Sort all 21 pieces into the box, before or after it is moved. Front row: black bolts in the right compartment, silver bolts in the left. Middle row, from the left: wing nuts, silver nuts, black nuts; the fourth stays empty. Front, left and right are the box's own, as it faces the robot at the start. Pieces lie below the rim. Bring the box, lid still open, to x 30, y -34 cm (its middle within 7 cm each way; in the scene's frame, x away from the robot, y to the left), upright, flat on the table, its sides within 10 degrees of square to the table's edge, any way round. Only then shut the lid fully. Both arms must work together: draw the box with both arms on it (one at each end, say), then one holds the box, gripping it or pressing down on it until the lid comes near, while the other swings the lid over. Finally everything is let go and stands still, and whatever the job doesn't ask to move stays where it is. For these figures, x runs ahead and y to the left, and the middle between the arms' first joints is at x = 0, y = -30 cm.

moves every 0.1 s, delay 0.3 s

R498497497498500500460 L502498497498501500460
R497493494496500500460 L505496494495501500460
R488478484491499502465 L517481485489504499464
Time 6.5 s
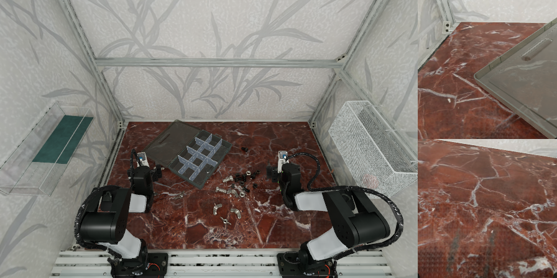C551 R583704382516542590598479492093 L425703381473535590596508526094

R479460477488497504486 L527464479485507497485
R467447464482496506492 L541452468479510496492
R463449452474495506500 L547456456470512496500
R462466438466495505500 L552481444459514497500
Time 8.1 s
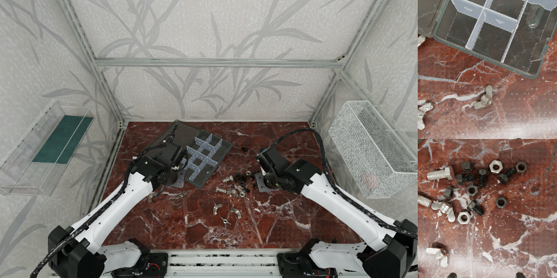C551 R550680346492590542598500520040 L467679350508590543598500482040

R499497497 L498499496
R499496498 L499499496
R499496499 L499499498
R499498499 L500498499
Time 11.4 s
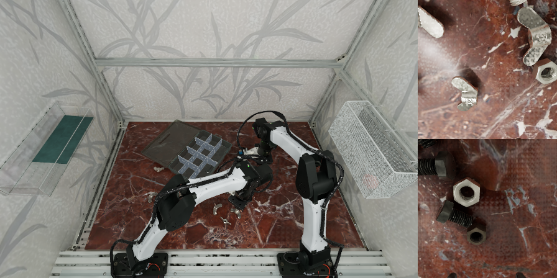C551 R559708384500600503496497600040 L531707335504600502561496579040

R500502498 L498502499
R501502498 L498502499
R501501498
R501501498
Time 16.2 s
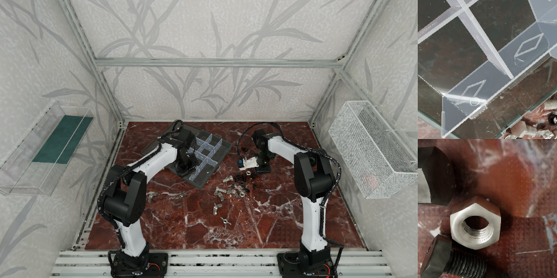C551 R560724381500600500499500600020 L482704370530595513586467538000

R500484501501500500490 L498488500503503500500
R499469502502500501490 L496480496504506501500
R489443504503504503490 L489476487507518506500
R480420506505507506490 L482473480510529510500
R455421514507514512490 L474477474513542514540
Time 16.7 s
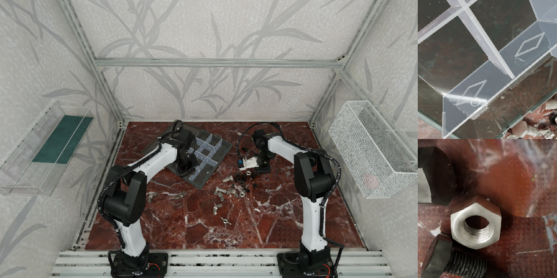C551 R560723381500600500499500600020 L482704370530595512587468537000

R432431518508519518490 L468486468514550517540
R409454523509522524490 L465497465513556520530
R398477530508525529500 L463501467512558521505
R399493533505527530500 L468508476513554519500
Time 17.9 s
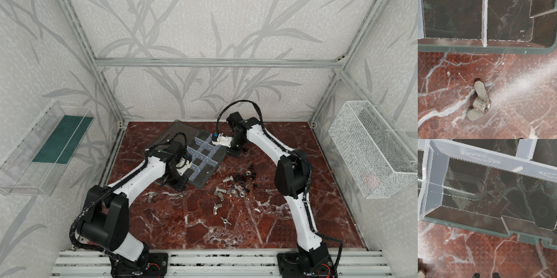C551 R523706396475596514535495594008 L468703353514598510586493450043

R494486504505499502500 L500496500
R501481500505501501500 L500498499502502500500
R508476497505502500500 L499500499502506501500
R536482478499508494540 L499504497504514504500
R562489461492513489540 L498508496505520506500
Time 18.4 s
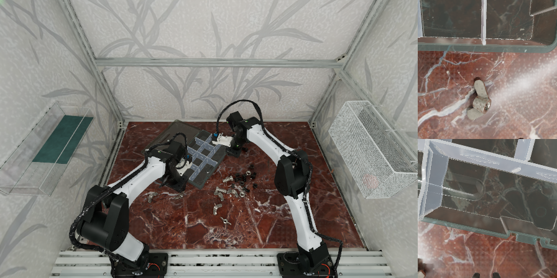C551 R523705397475596515535495594008 L468703352514598510586493449043

R580496451489518485531 L498507496505519506500
R588501453489520483511 L499504498505516504500
R569507467492516486506 L500502502504510503500
R546510479494511489500 L501502503503506502500
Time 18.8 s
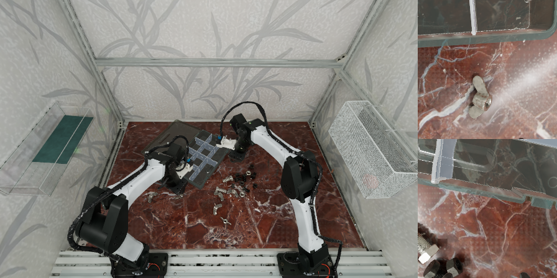C551 R531704389482598512540497592048 L467705350513599509580495440043

R523507491498506494500 L501501503502503501500
R512504492499503496500 L501501502
R509501493499502498500
R508499494
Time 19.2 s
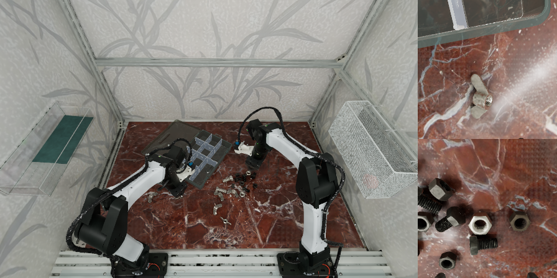C551 R551706380496600505554498584056 L467706350512599510573498432043

R507499494
R507499494
R505498495
R503495498
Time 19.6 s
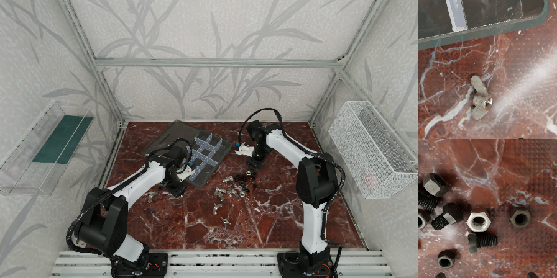C551 R552707380497600504555498584056 L467706350512599511573499431043

R502495499
R501498500
hold
R501502499
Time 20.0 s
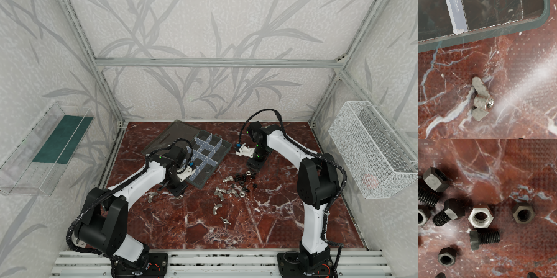C551 R552707379498600504555497584056 L467706350512599511572499431043

R501502499
R501502499
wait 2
R501511499499500499500 L500509501
R502520499498500498500 L501517502
R503531498497500498500 L501526502
R502537500497500498500 L502531503
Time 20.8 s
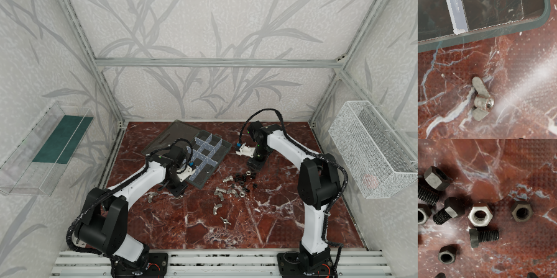C551 R553706378498600505555497584056 L467706350512599512572500431043

R501538502 L502528504
R500536503 L503523506
R499530504 L503517507
R499526504 L503515506
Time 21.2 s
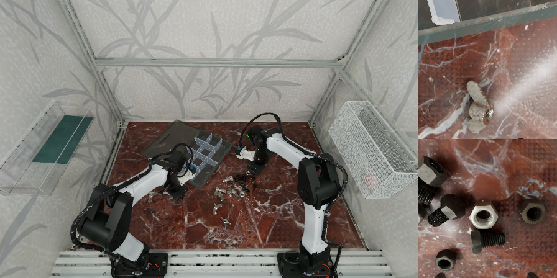C551 R554712377500600502555498583056 L466714349511599510572499431043

R499524503 L502513504
R499523502 L501512504
R500520501 L501509503
R500517501 L501506502
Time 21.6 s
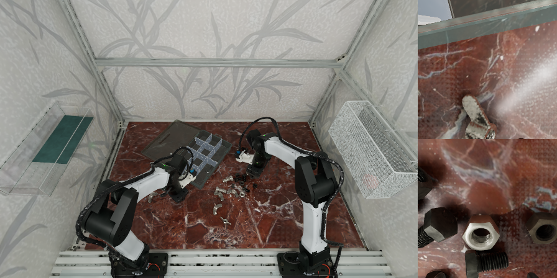C551 R554718377500600503555498583056 L467720349511599511572499431043

R500514500 L500504501
R500513499497500499500 L500503501
R500512499497500499487 L499502500499500501487
R500512499497500499487 L499501500499500501487
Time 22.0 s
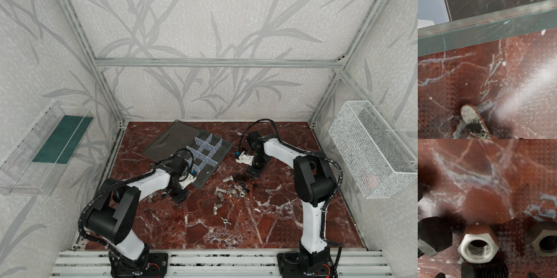C551 R554721377500600503555498583056 L467722350512599512572500431043

R500508499497500499472 L499500499498500501462
R500502499498500500479 L499498498498500501469
R499483502501500501488 L501486501500500500478
R498468504502500501489 L502474503501499500478
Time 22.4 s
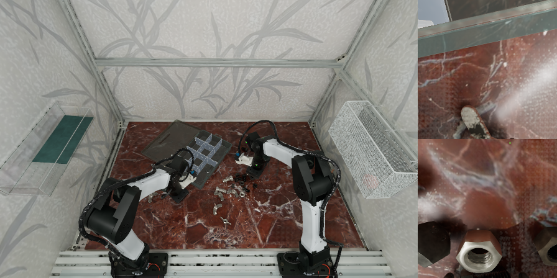C551 R554723377500600501555499583040 L467722350511599512572500431027

R491443507504500502489 L503452506500495497478
R483420512507500504489 L505432509500491494490
R461420524511500507490 L509427521495476487490
R442428531513500510490 L512432528487464481490
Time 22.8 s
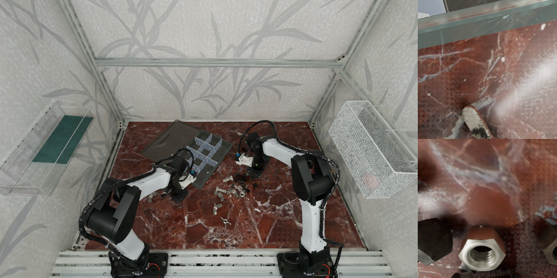C551 R554722377501600499555500583035 L467720350510599510572499431023

R422452538516499513490 L513455537479452475490
R413479543516499515490 L517477541473447471490
R418501540512500514490 L520494539472449470490
R423503543513501514490 L522497541474452471490
